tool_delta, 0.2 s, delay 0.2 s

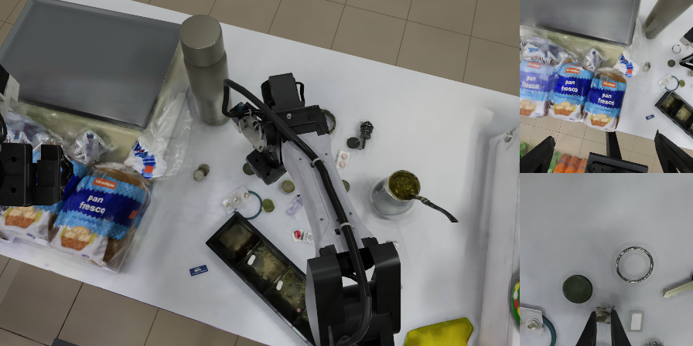R 15 761 320, -20 96 18, 73 2 69, 12. L -282 473 193, 4 90 43, 100 -2 -5, 92. Camera 782, 0 93 37, 100 0 0

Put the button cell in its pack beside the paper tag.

R502502505500500500496 L500500500500500500500
